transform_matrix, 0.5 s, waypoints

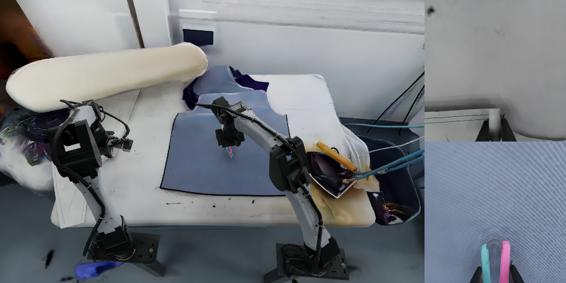R 415 -13 40, 16 2 -99, 27 -96 2, 22. L 343 457 21, -9 -5 -99, -100 -2 9, 9. Camera -143 19 934, 53 3 -84, 7 -100 1
right matrix: 0.949 0.273 0.156 0.415 0.274 -0.962 0.021 -0.013 0.155 0.023 -0.988 0.040; gripper: 0.022
left matrix: 0.024 -0.996 -0.090 0.343 -0.999 -0.020 -0.047 0.457 0.045 0.091 -0.995 0.021; gripper: 0.009

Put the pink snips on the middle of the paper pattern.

right matrix: 0.940 0.277 0.202 0.335 0.271 -0.961 0.058 -0.161 0.210 0.000 -0.978 0.124; gripper: 0.000
left matrix: 0.333 -0.934 0.129 0.372 -0.849 -0.356 -0.389 0.316 0.410 0.020 -0.912 0.074; gripper: 0.000
